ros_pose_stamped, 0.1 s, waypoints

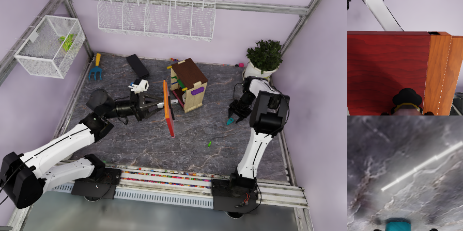R 356 -322 20, -20 16 -97, -63 -78 0, 38. L 192 39 350, 18 -97 14, -2 14 99, 28. Camera -160 -30 888, 50 3 -87, 10 -100 2
right_pose: {position: {x: 0.3558, y: -0.3217, z: 0.0199}, orientation: {x: -0.935, y: 0.329, z: 0.124, w: 0.042}}
right_gripper: {position: 0.0385}
left_pose: {position: {x: 0.1923, y: 0.0390, z: 0.3498}, orientation: {x: 0.654, y: 0.062, z: 0.064, w: 0.751}}
left_gripper: {position: 0.0278}

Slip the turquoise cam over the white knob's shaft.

right_pose: {position: {x: 0.3564, y: -0.3154, z: 0.0153}, orientation: {x: -0.937, y: 0.323, z: 0.122, w: 0.046}}
right_gripper: {position: 0.0379}
left_pose: {position: {x: 0.1922, y: 0.0391, z: 0.3500}, orientation: {x: 0.651, y: 0.060, z: 0.065, w: 0.754}}
left_gripper: {position: 0.0000}
